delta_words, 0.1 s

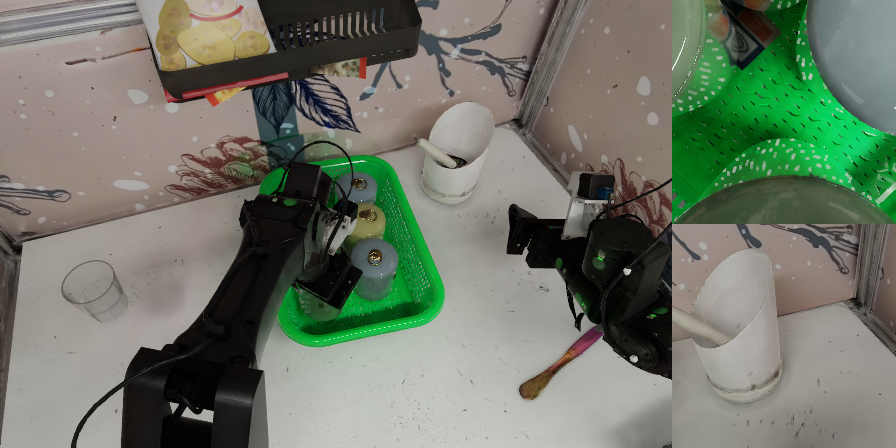R 315 530 431, -6 26 96, 100 8 4, 87. L -25 626 369, 18 96 23, 84 -2 -54, 79. Camera 717, 0 79 61, 100 0 0

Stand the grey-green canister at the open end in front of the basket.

R left 48 down 13 near 19 tipnear 18 ccw 2 tipright 6 L left 5 up 122 near 39 tipaway 5 ccw 1 tipright 1 close 16
